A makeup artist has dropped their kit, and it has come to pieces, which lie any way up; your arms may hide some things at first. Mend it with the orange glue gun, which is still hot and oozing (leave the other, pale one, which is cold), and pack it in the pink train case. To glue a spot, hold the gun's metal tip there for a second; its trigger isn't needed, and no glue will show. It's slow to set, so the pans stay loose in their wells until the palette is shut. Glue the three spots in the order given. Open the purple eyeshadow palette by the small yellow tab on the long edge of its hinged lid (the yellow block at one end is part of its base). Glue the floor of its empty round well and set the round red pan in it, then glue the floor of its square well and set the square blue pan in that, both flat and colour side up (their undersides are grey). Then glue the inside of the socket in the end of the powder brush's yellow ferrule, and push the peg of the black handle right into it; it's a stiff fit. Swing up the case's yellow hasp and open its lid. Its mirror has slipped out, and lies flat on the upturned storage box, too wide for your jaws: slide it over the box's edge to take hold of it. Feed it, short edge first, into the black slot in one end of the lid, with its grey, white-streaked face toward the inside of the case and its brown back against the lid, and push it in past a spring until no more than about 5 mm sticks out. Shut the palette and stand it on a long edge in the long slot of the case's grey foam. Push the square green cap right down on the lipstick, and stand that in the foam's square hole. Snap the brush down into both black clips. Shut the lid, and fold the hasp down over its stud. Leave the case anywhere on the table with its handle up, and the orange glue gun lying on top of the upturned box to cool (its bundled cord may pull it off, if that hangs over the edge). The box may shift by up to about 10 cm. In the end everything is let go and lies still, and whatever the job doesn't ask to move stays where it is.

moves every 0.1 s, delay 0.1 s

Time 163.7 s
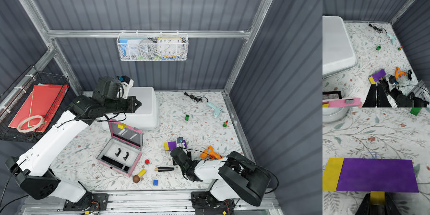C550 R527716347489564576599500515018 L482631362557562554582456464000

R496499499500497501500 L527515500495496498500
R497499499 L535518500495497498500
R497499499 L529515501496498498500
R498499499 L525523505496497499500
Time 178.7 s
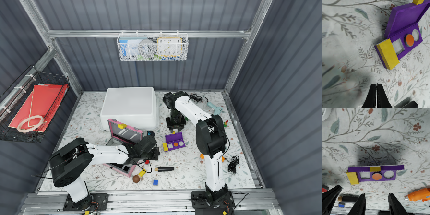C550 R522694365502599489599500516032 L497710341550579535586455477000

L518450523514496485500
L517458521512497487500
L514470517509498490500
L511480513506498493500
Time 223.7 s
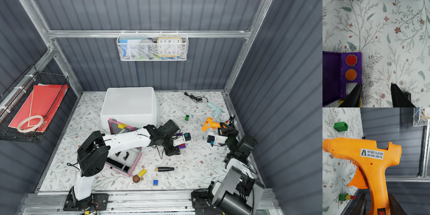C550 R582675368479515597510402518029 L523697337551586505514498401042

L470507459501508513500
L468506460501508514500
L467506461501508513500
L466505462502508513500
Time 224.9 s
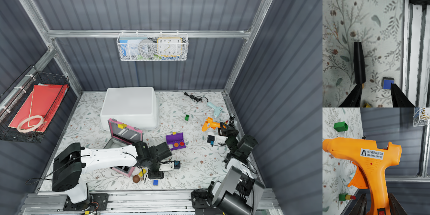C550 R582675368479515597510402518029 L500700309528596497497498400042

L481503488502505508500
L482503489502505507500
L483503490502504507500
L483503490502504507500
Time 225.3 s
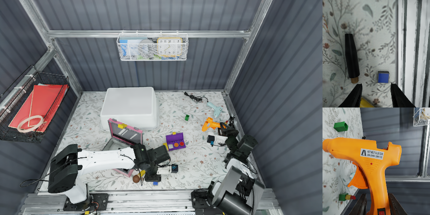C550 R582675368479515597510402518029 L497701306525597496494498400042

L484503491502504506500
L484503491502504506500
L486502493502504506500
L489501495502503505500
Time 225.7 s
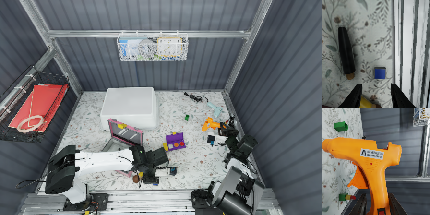C550 R582675368479515597510402518029 L495701305523597496493498400042

L491502496502503504500
L492501497502503504500
L492501496502503504500
L492501497502503504500
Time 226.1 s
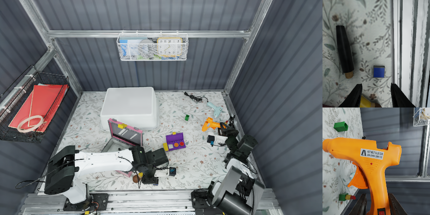C550 R582675368479515597510402518029 L494701304522597496493498400042

L493501497502502503500
L494501498501502502500
L496501499
L498501500
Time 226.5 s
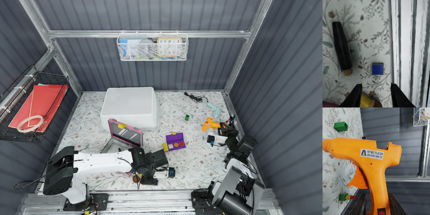C550 R582675368479515597510402518029 L492701304520598497490499400042

hold
hold
hold
L500511499500499501500
L500519498
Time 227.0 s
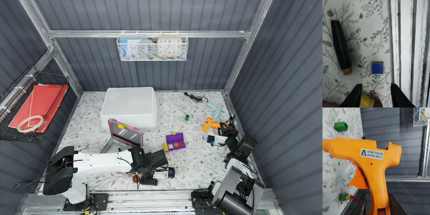C550 R582675368479515597510402518029 L492702304519598497490499401042

L501519498
L505520499
L507520500
L507522501
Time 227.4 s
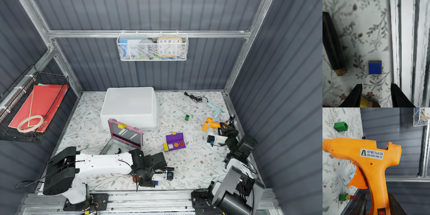C550 R582675368479515597510402518029 L491706303518598497489499401042

L506520501
L507517501
L507515501
L507514500
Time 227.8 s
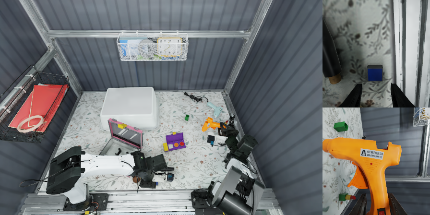C550 R582675368479515597510402518029 L491710303518598497489499401042

L505514500
L505514500
L504513501
L504512501
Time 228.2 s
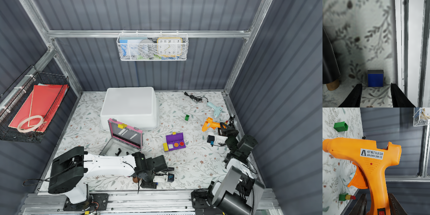C550 R582675368479515597510402518029 L492712303518598497489499401042

L503510500
L503509500
L502508500
L502508500
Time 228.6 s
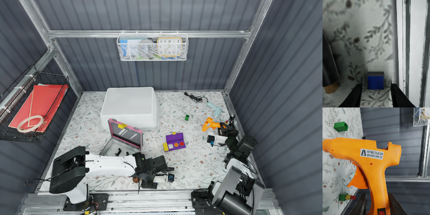C550 R582675368479515597510402518029 L492713303519598498489500401042

L502508500
L501507500
L501504500
hold
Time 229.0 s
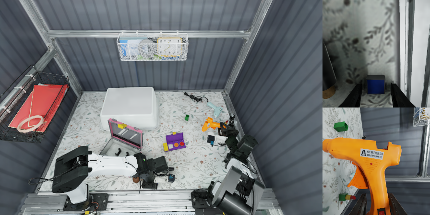C550 R582675368479515597510402518029 L492715303518598497490499400042

hold
hold
hold
L500500500500500500495
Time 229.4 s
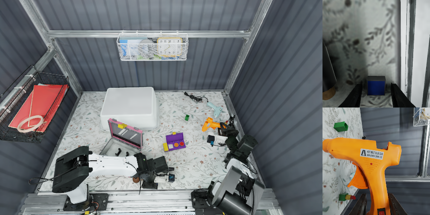C550 R582675368479515597510402518029 L492715303518598497491499400042

L500500500500500500495
L500500500501500500490
L500500500501500500490
L500500500500500500490
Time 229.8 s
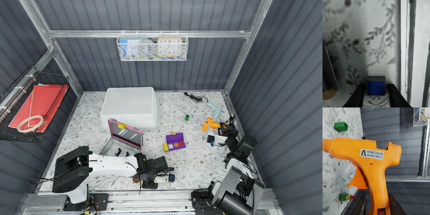C550 R582675368479515597510402518029 L492715303518598498490500400030

L500499500500500500490
L500499500500500500490
L500499500500500500490
L500499501500500500495
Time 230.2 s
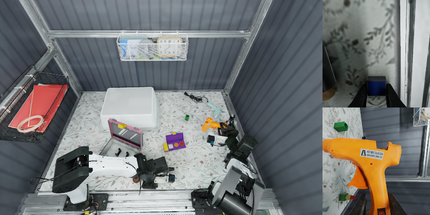C550 R582675368479515597510402518029 L492715303518598498490500400025

L500499501500500500495
L501499501500500500495
L501499501500500499505
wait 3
R485502505500493500490 L500491499
R471504509501486500490 L500483499
R470505510501485500490 L501480500
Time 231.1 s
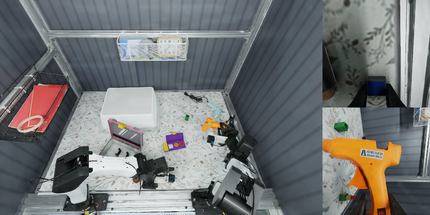C550 R580677368475516596510402519029 L492715303518598498490500400025

R464503509502482500490 L505470508501498497500
R461499509504480499490 L511460516502497493500
R465496508505482498490 L511462517502497493500
R464496507505481499490 L512467527504494490500
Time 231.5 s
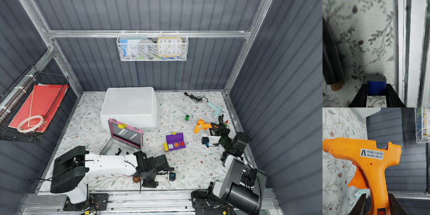C550 R568681371457517589509403523029 L494708305521598499493501400025

R463495506506480499490 L512474533504493489500
R465496506506481499490 L511478533504493490500
R462498503505481499490 L515475538506493487500
R461499500506480499490 L519471542508493485500
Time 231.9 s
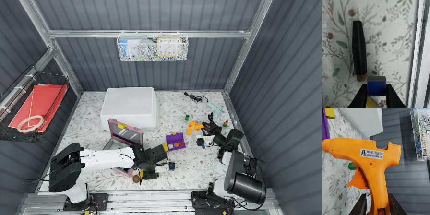C550 R557682372442515580506403523029 L495705314525597503501502400025

R463498500505481499490 L519471539508494485500
R464500498505481500490 L518469542509494484500
R465500497505482500490 L517468541510494485500
R466501495505482500490 L515467540510494485500
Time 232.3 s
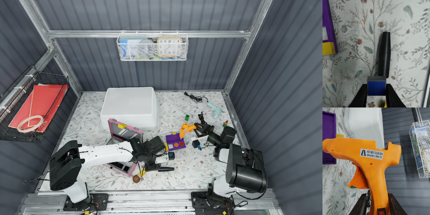C550 R544684371427513567503403522029 L497702326534593511511507401025

R475500496504486500490 L514470532508496487500
R479498496504488500490 L513473521507498490500
R481499496504489500490 L512476513506500492500
R481501496503490500490 L511478509505501493500
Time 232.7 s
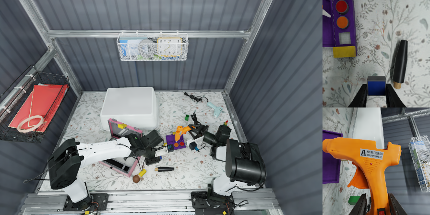C550 R538684370420512560501402520029 L498700330538592514514509401025

R483502496503491500490 L510479508505501493500
R485500497503492500490 L509479508505500493500
R487500498503492500490 L509480508504500494500
R488500498502493500490 L508482507504500494500
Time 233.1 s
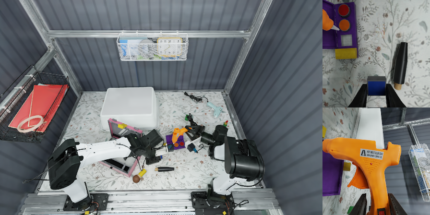C550 R534685368416511554500402520029 L499698331540590515514511402025

R488500498502493500490 L506488506503500496500
R488501497501493500490 L501496503
R491501498501495500490
R494501499501496500490 L499501501
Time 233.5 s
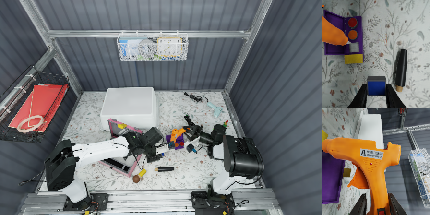C550 R532685368414510550499402519029 L501694332544588518514513402025

R496501500
R496501500
R496501500
R496500500
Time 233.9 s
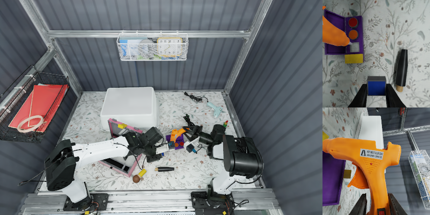C550 R531686367414510549499402519029 L501694333544588518515513402025

R497500500
R498500500
hold
hold
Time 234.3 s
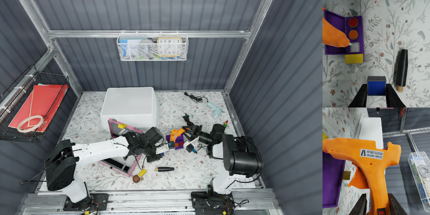C550 R530686368413510548499402518029 L501694333544588518515513402025

hold
L499502499
L499502499
R498506503 L499502499
R497511505 L499502499
R497513506 L499502499
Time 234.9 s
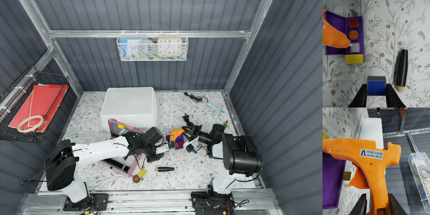C550 R529688368412510547499402519029 L501694333544588518515513402025

R499510505 L499502499
R501506504 L499502499
R502503504502502500490 L499502499
R502504503 L499502499
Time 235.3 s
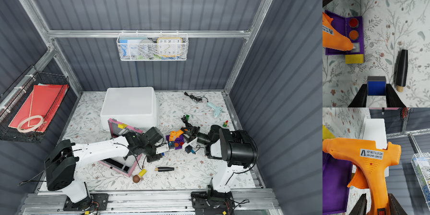C550 R529691369412510546498402518029 L501694333544588518515513402025

R502505502 L499502499
R501505502
R501505502 L499502499
R501504501
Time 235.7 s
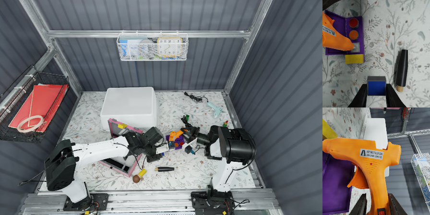C550 R529692369412509546498401517029 L501694333544588518515513402025

R502504501 L499502499
R502504501498502501490
R502504501498502501490
R502504500498502501490
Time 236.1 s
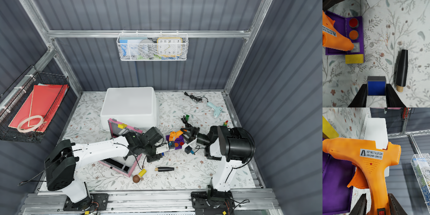C550 R529693369412509546498401516029 L501694333544588518515513402025

R502502500498502501490
R502502500497502500490
R502503500497502500490
R502503500497502500490
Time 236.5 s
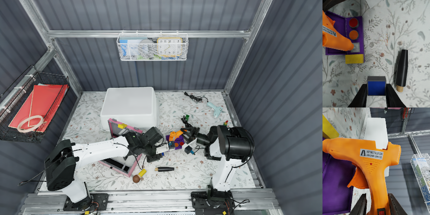C550 R529693369412509547499401516029 L501694333543588518515513402025

R502503500497502500490
R501503500497502500490
R501502500497502500490
R501502499
R501502499
hold
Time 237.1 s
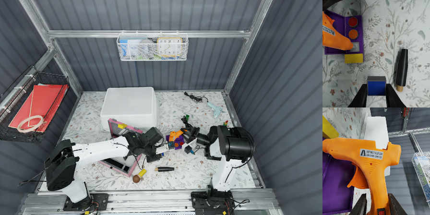C550 R529693369413510548499402518029 L500694333543588518515513402025

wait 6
R500502499
R500502499
R500503499
R499502499
R499502499
R500502499
R500502500
R500502500
R500502499
R500502500
R500502500
R499502499
R500502500
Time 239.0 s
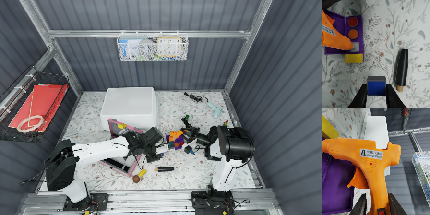C550 R529693369413510548499402518029 L500694333543588518515513402025

R500499500
R500496500
R500491500
R500487500
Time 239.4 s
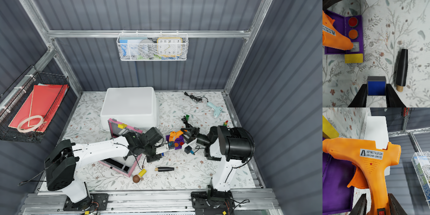C550 R529694369413510548499402519029 L500694333543588518515513402025

R500481501
R500474502
R500474503505500500490
R501477505506501501490
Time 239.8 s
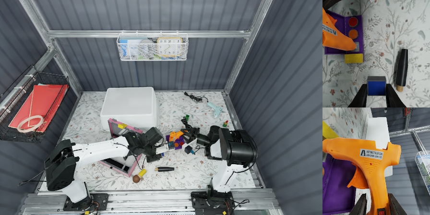C550 R529692368413512547499403523029 L500694333543588518515513402025

R501482506506501501490
R501483506506501501490
R501483506506501501490
R501483506506501501490
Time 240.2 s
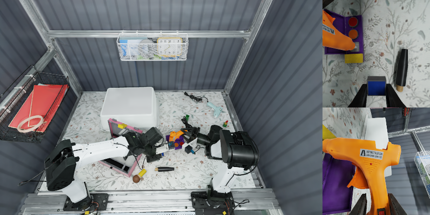C550 R529692368413512547499403523029 L500694333543588518515513402025

R501484505506501500490
R500485505506500500490
R500488504505500500490
R500494504
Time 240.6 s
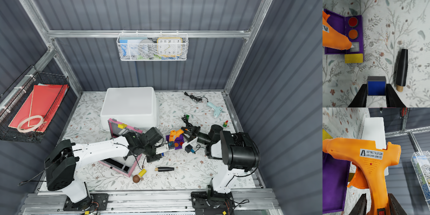C550 R529688369413510548499402519029 L500694333543588518515513402025

R500498502
hold
hold
hold
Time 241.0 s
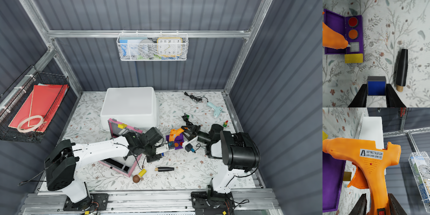C550 R529687369413509548499402517029 L500694333543588518515513402025

hold
R500494500
R500486500
R500474499
R500467499
R510470505497504500490
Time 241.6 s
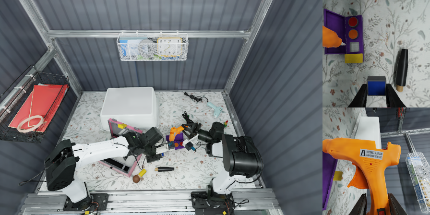C550 R530679370413507549499401513029 L500694332543588518515513402025

R521478512494508500490
R519492511492507501490
R526503514493510501490 L509502512500499500500
R530509514494511501490 L518504524500498500500
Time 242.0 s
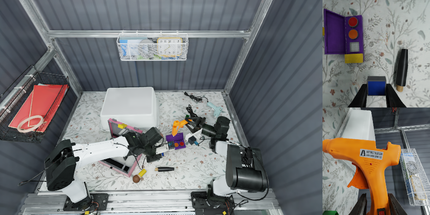C550 R535671373416508554500401514029 L500695333543589518515513402025

R538510518495513501490 L527504535501496499500
R528509515496510501490 L523497531502497497500
R528508514497509501490 L522496531502497496500
R532507514498510500490 L523497534503497496500
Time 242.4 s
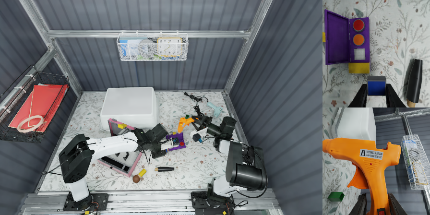C550 R544673377422509562502401517029 L506699340541590518517512402025

R540506517499513500490 L528500541503496496500
R530504513499510500490 L521500532502497497500
R526505510500508500490 L515502523502498497500
R525505508499508500490 L510502515502499497500
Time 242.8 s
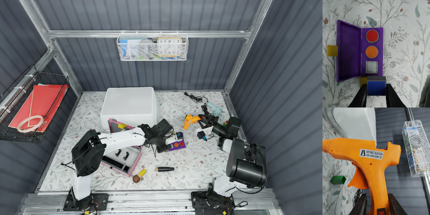C550 R554674381430509570504402517029 L512702349540589520521512403025

R529505509499509500490 L511503514503499496500
R526504508500508500490 L511503515503499496500
R521504507500506500490 L510502515503499496500
R517505506499505500490 L508501513503499496500
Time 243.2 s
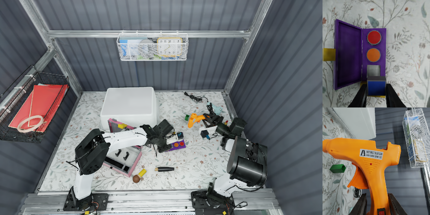C550 R562675383435509576505402517029 L513705350541589520521512403025

R512503505499504500490 L507498512502499497500
R508503504 L506500510502500497500
R505504502 L505503509
R505504502 L505505508
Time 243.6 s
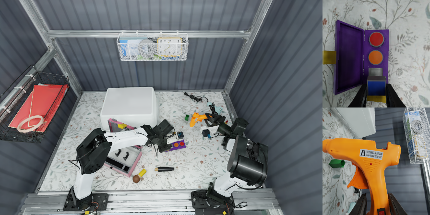C550 R564675383437509577505401516029 L514706351541589521522513403025

R505504502 L505504507
R504504502 L504505506
R503504501 L502507505
R502502501 L501506504
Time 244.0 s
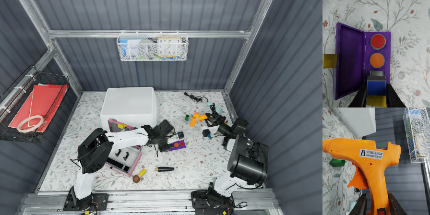C550 R565676384438510578506402517029 L514707352542588522522513403025

L501505504
L502503505
L502502505
L502502505
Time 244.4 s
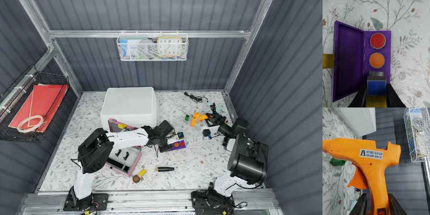C550 R565676384438510578506402517029 L514708352542588522522513403025

L502501504
L501501504
L502499503
L502499501
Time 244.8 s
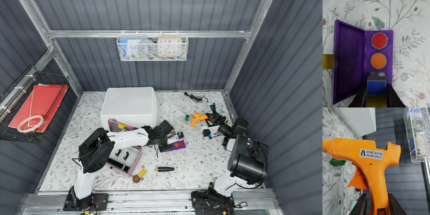C550 R565676384438510578506402517029 L514709353542588522522514403025

L502499500
L502498499
L501499499
L501499499
L501499499
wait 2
L502499499501501501500
